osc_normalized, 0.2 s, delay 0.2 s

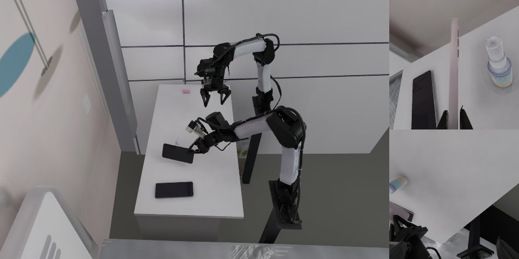R 308 -87 212, 8 26 -96, -84 -49 -21, 91. L 418 128 109, 84 13 -52, -16 -86 -48, 10. Camera 370 914 1032, 2 -71 -71, -100 -3 0

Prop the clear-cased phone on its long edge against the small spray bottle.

[0.000, 0.000, 0.000, 0.000, 0.000, 0.000, -1.00, 0.000, -0.033, -0.071, -0.059, 0.027, 0.043, 1.00]
